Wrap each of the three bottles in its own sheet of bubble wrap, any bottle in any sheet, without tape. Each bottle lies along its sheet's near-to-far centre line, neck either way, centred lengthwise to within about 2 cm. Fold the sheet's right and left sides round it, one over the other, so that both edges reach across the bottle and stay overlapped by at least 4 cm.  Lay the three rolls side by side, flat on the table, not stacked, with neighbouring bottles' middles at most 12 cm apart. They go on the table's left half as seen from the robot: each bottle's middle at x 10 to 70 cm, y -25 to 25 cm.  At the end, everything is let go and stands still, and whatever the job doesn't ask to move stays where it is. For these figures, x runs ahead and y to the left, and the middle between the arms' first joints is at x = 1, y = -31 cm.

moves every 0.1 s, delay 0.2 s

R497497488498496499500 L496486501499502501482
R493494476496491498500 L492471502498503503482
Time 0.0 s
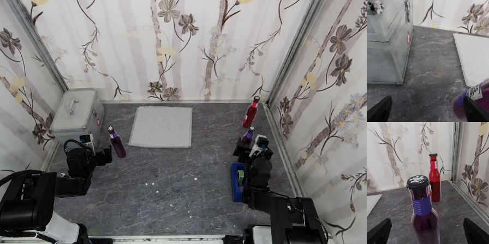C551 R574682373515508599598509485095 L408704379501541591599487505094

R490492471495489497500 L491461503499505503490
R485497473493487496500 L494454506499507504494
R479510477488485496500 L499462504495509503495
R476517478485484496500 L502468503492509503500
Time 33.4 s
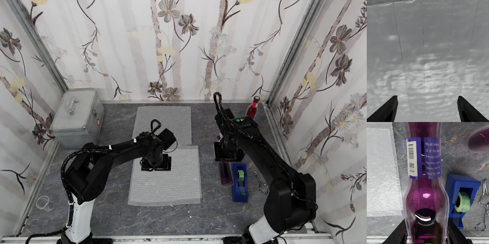C551 R543685351499600509600501503049 L475722359500600509600500501079

L491512495497501501500
L491512495
L491512496
L492513496
R485503499 L492503495
R471505498502500500490 L493494494
R458508497 L494485493
R466507499 L494484493
R468507501503503501490 L494477494
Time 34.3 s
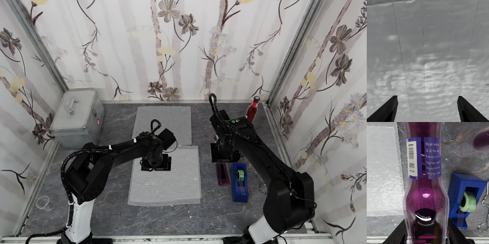C551 R538686350499600509600500505049 L474721358499600508600501501079

R467506502504503501490 L495471496
R461506502504503500490 L495464496501501497500
R466505502504502501490 L497465498502501496500
R466504504504503501490 L487469496502500496500
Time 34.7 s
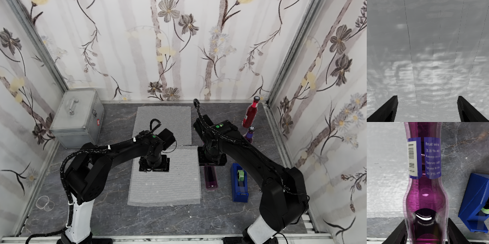C551 R527689348499599510600501506049 L472719356496600504600504501079

R464500507506504501490 L477475493501500496500
R459499507507503501490 L468478489500500497500
R463498507506502502490 L473483489
R463498507506502502490 L473485487499501497493
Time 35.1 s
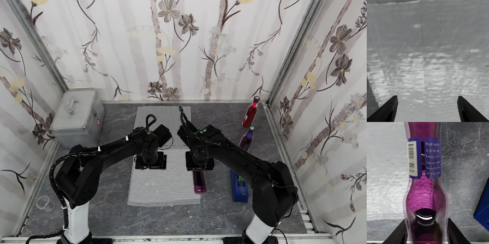C551 R516693346500600510600499507049 L468712355497600505600503502079

R463498507506503502490 L471487486499502497493
R457499507507503501490 L464487484498501497500
R464498505506502502490 L472487488499501496500
R463498505506502502490 L473487487500502496500
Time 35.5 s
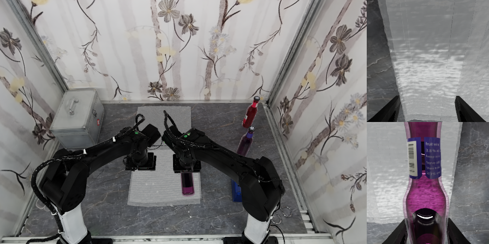C551 R504695345500599512600499507049 L458709352496600504600504504073

R463498506506503502490 L471488485499503496500
R457499507507503501490 L465488483499502497500
R465498505506502501490 L473488487499502497500
R479495505505502501490 L472489486499502497492
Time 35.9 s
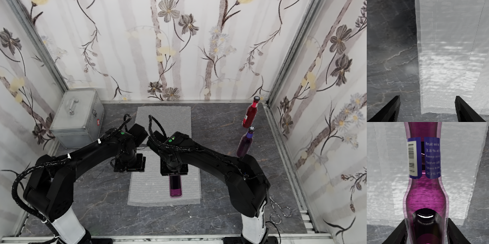C551 R492697344499599514600500507049 L448707349497600502600503505073

R494492507504503501490 L470490484499503497492
R500490509504503501490 L465490482499502497500
R500490510504502500490 L474490485499502497500
R500490510504502500490 L480491487500503497500
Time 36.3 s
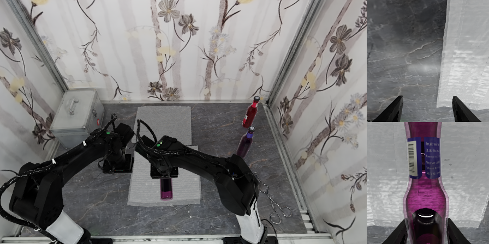C551 R485699342499599516600500508049 L438704346497600501600503506065

R500491510504501500490 L483494487499504497500
R500493508504501501490 L483495487499503497500
R501497506 L485494488500502497500
R501498503 L489495490500502496500
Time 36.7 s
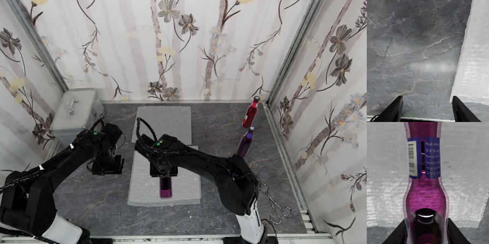C551 R484698343499598518600500507049 L430702344496600500600504507065

R500498502 L491496490500502496500
L493496491500502497500
L494496491500502497500
L494496491501502497500
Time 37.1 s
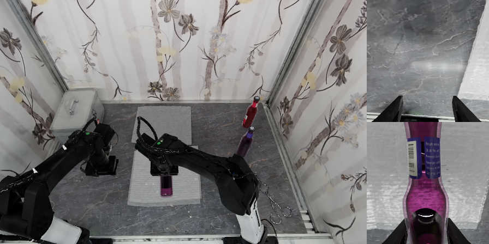C551 R485697344499598519600499506049 L425701342496600499600504507065

L494496491501502497500
L496497492501502497500
L499497494501502497500
L501498495501501497500
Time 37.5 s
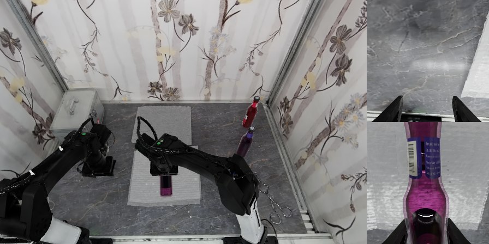C551 R485697345499598519600500506049 L423701341496600499600504506065

L501498495501501497500
L501498495501501497500
L501498495501501497500
L502498496501501497500
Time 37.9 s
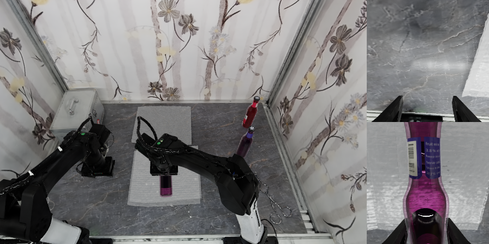C551 R485697345499598519600500506049 L423701341497600499600504506065

L502499497
hold
hold
hold
